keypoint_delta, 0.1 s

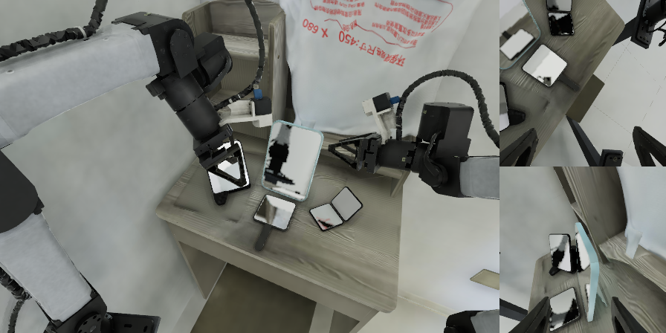R 182 375 430, -79 26 56, 62 38 69, 58. L -39 336 332, 46 86 -21, 21 -33 -92, 92. Camera 555, -3 71 71, 100 4 0

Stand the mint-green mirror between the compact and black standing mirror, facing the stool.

R525483466501516514546530518 L500500500501498496499502504
